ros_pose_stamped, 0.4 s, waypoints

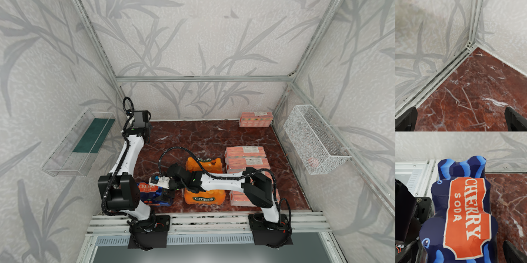R 130 259 152, -4 85 -52, 100 3 -2, 91. L 434 402 271, 64 52 -57, 64 -76 3, 92. Camera -116 57 901, 64 0 -77, -1 -100 -1
right_pose: {position: {x: 0.1301, y: 0.2594, z: 0.1520}, orientation: {x: -0.610, y: -0.625, z: -0.334, w: 0.355}}
right_gripper: {position: 0.0912}
left_pose: {position: {x: 0.4335, y: 0.4018, z: 0.2711}, orientation: {x: -0.830, y: -0.310, z: -0.439, w: 0.148}}
left_gripper: {position: 0.0922}

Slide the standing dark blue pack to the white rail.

right_pose: {position: {x: 0.1315, y: 0.2200, z: 0.2046}, orientation: {x: -0.611, y: -0.625, z: -0.335, w: 0.352}}
right_gripper: {position: 0.0913}
left_pose: {position: {x: 0.4337, y: 0.4018, z: 0.2714}, orientation: {x: -0.830, y: -0.310, z: -0.439, w: 0.147}}
left_gripper: {position: 0.0925}
